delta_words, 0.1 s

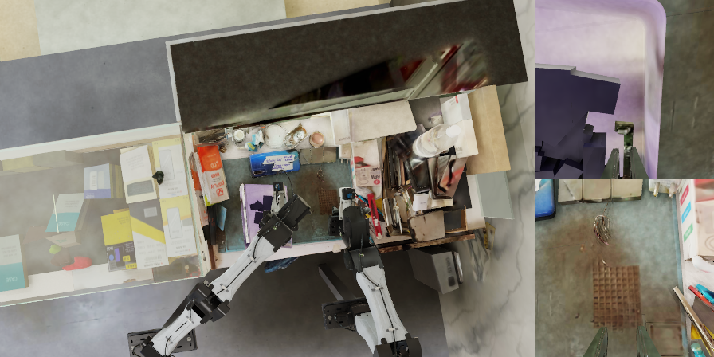R 214 1222 -40, -12 86 49, 99 10 7, 24. L 46 1270 -63, 10 99 11, 99 -11 7, 9. Camera 1298, 0 100 4, 100 0 0

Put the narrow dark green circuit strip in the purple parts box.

R right 0 tipaway 0 close 1 L left 1 up 4 away 2 tipaway 0 close 9
